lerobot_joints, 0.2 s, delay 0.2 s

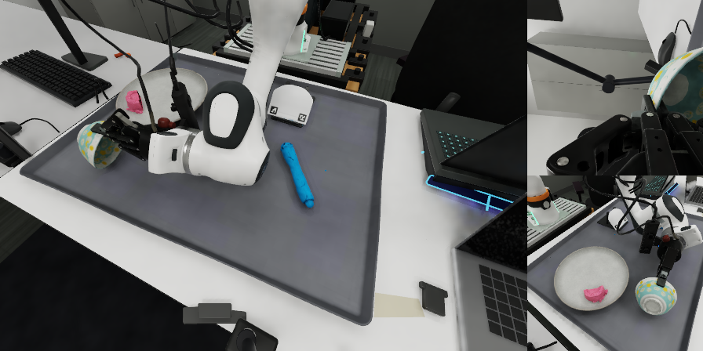R joints 26 67 -24 -70 -71 100 40, 747 -129 112, 17 -99 2, -2 -2 -100, 6. Camera 900 303 421, -51 -22 -83, -42 91 2
{"j1.pos": 26.2, "j2.pos": 67.3, "j3.pos": -23.9, "j4.pos": -70.4, "j5.pos": -71.3, "j6.pos": 99.8, "j7.pos": 40.5, "grip.pos": 6}

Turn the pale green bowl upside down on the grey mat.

{"j1.pos": 26.2, "j2.pos": 69.7, "j3.pos": -24.7, "j4.pos": -68.1, "j5.pos": -71.6, "j6.pos": 98.1, "j7.pos": 41.9, "grip.pos": 0}
